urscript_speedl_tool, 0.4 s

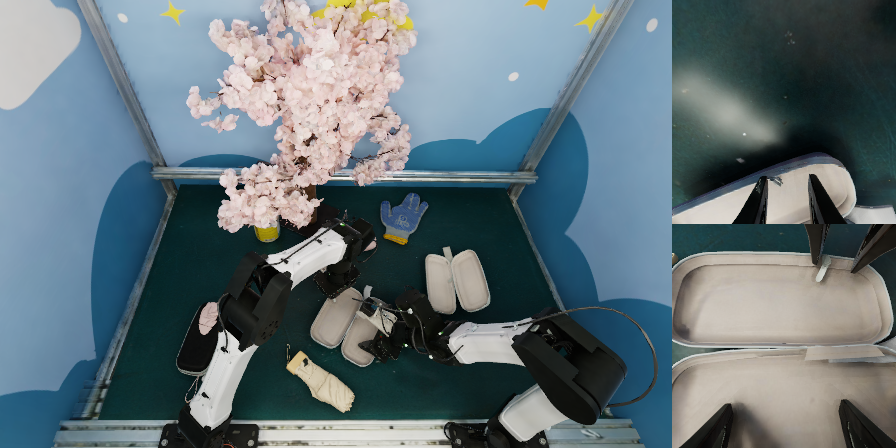R 110 873 361, -63 70 32, 46 2 89, 79. L 21 852 461, -5 100 3, 77 2 64, 28. Camera 891, 2 78 63, 100 -3 0

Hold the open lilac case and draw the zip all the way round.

speedl(in_tool([0.000, 0.000, 0.000, 0.00, 0.00, 0.00]), a=5) # right
rq_move(31) # right
speedl(in_tool([0.001, 0.002, 0.000, 0.00, 0.00, 0.00]), a=5) # left
rq_move(176) # left
